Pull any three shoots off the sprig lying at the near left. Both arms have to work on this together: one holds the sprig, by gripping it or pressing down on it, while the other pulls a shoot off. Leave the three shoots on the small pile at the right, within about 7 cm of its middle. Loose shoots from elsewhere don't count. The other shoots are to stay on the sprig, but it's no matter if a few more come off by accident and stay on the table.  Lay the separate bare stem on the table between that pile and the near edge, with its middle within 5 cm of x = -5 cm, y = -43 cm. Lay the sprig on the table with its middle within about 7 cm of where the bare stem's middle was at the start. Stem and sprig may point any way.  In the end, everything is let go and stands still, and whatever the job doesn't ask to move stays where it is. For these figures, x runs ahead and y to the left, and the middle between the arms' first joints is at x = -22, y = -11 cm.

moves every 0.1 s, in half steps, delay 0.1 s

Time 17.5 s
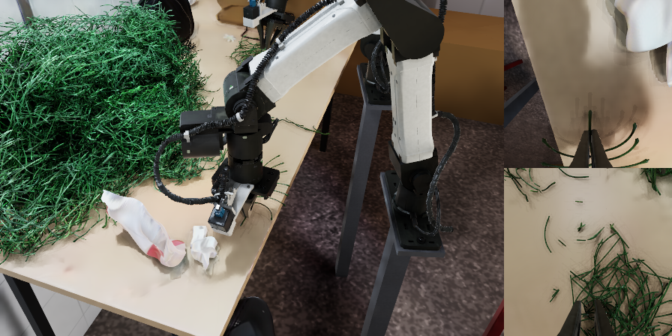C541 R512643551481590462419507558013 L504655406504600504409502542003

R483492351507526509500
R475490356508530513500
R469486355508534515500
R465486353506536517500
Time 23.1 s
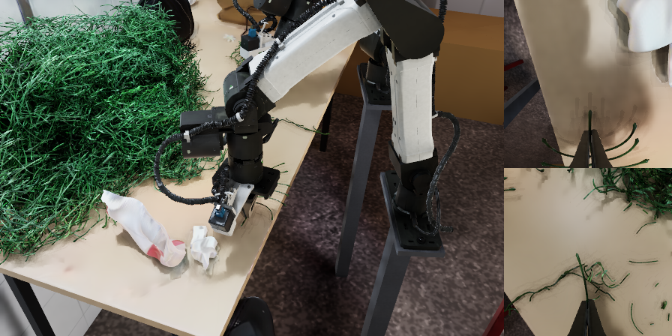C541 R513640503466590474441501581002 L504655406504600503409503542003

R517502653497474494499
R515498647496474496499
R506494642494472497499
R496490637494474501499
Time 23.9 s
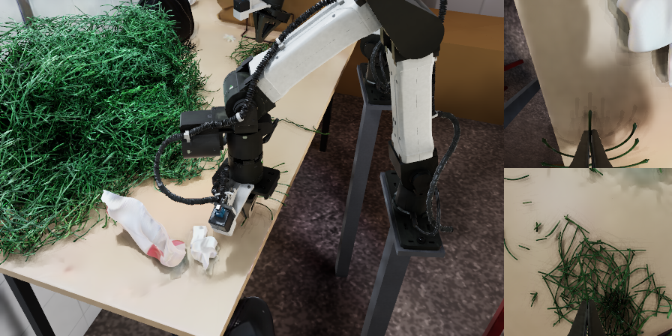C541 R508642560469592476439500579002 L504655406504600503409503542003

R506530534490482501499
R509534505490486501499
R504530496490490503499
R501520492493494507499
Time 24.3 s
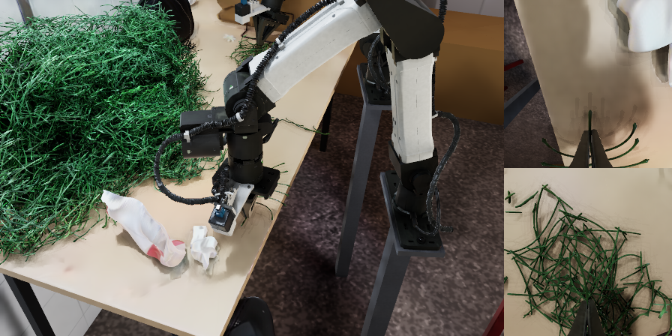C541 R509648568473592473434503575002 L504655406504600503409503542003

R503516490491496505499
R509514487490498503499
R512512485488498501499
R514508484488498501499
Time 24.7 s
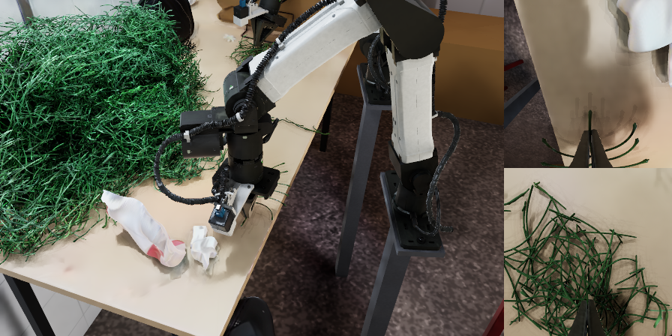C541 R507650569471592474433500574002 L504655406504600503409503542003

R516508482488498499499
R516508482488500499499
R516508482488500499499
R514506484490500499499
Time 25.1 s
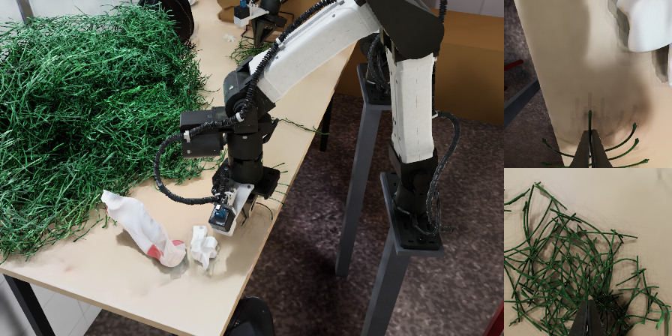C541 R508650569471592473433501574002 L504655406504600503409503542003

R507500489494500499499
R503498494
R504498496
R504500496
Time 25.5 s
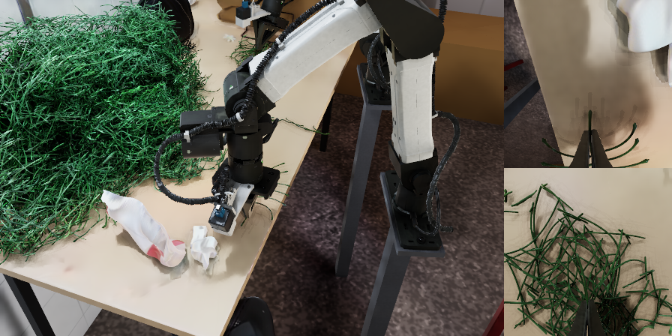C541 R508651568470591470433502574002 L504655406504600503409503542003

R506500495
R506500497
R504500498
hold
hold
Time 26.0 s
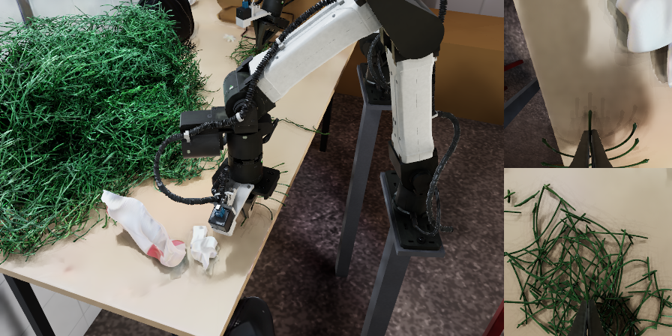C541 R509651567471591469433503574002 L504655406504600503409503542003

hold
hold
hold
R500498502500500500514
R500500502500500500512
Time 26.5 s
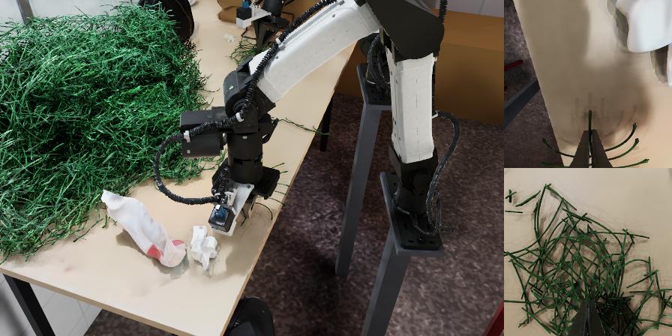C541 R509651567471591469433504574003 L504655406504600503409503542003

R498500500500500502509
R498498502
hold
hold
